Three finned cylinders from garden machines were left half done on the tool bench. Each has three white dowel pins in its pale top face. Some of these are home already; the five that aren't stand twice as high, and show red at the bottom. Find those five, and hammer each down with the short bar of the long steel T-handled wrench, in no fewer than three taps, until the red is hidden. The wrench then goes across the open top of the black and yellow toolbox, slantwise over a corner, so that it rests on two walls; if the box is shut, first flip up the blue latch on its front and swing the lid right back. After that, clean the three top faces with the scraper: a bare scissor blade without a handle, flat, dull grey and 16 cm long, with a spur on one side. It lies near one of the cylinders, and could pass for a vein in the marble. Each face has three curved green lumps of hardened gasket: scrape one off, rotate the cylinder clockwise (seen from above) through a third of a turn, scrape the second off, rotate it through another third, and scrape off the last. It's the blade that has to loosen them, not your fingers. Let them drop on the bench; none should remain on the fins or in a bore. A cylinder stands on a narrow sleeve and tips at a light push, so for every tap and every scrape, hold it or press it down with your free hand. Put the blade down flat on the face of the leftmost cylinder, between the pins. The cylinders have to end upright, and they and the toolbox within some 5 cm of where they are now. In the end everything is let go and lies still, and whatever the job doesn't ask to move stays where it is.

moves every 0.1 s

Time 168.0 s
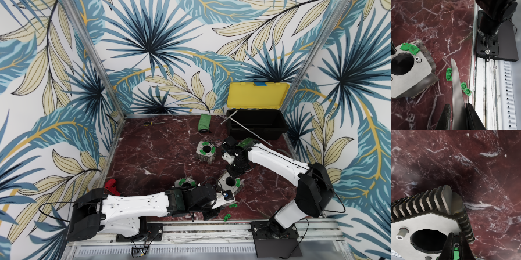C551 R549695336503600499586498551007 L527682298573568511518497402017

R503502498499501499514 L502495466500512499490
R503502498499501499514 L501492464500512497490
R502501499499501500511 L501490455501515497490
R499502497 L500493464501512498490
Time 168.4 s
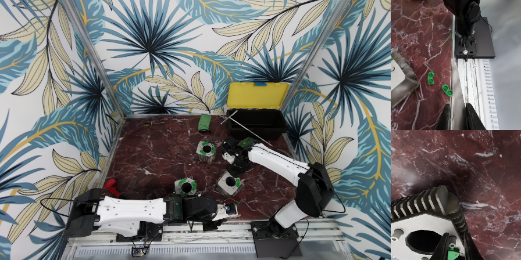C551 R550695336505600500586495550019 L528679285576566500503497400017

R499502497 L500496481500507499490
R499502497 L500499495
R499502496 L500499498
R499502496 L500499498
R499491496502500504500 L500499497
R499480497506500507500 L500499497
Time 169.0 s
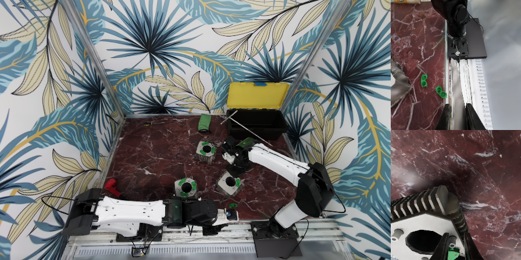C551 R550695336505600501586496550019 L528679282576565498500497400017

R499467497510500510500 L500499498
R498455498513500512500
R498451499511500510500
R498452498507500507500
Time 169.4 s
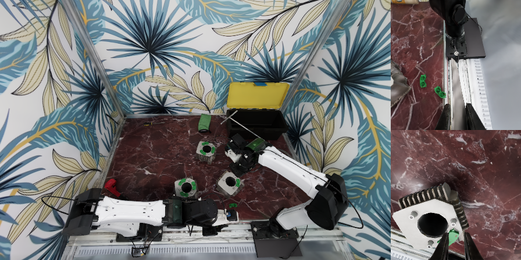C551 R550687336497599510587497550019 L528679281576565497499497400017

R498465498504479502500
R499476497505457498500
R500485495505440495500
R500487496506430494500
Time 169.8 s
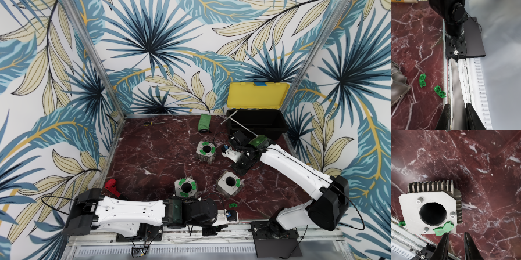C551 R550681337496599512564494577019 L528679281575566497499497400017

R499487497507426494500
R498487498507423494500 L501498500
R498487498508422494500
R498487498508422494500 L501498500
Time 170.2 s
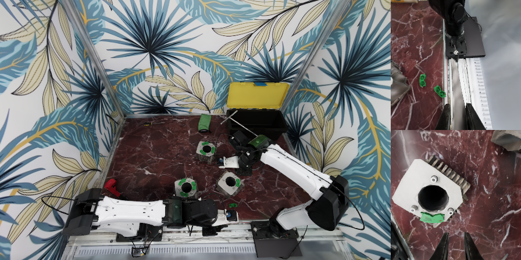C551 R550681337495599512498488599019 L528679281575566497499497400017

R498487499508421494500 L501498501
R498487499508421494500
R490492497506438496500
R482497496503455498500
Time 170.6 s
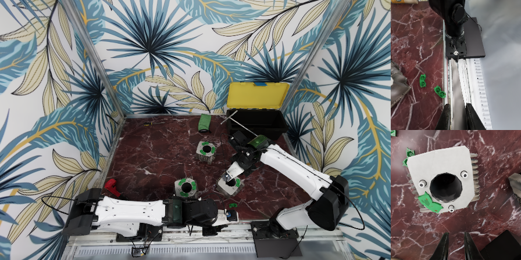C551 R548681338494599511436487575019 L528679281576565497499497400017

R474502494501468499500
R474506495500477500500
R476504496501483501500
R484497499502489503500
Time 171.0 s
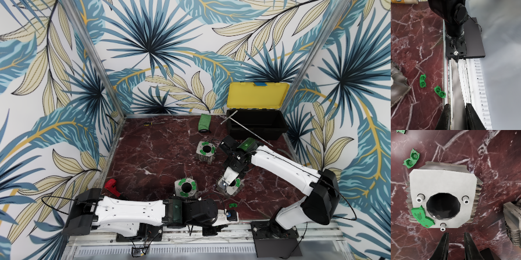C551 R541686336494599508419490558019 L528679281576565497499497400017

R486496498501491503500
R488497497500492502500
R487498495500492501500
R488498495500493502500
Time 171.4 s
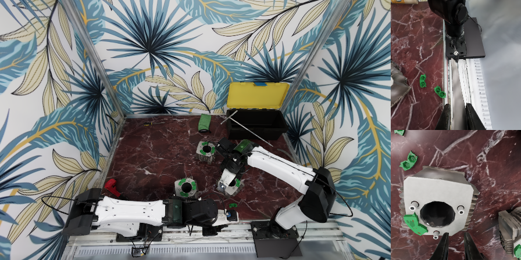C551 R537688335494600508416491553019 L528679281576565497499497400017

R489496496500494502500
R490496497500494502500
R490497496499494502500
R491496497500494502500
